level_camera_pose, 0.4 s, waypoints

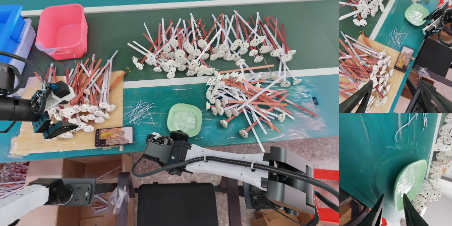R 36 672 169, 10 77 63, 16 -63 76, 35. L -314 490 194, 46 85 25, 49 -1 -87, 91. Camera 708, 0 93 37, 100 0 0
R509668292510577563516437576035 L421622299546585525549499413091

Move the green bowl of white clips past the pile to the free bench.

R512671293514578562515437576034 L422622299546585525549499413092
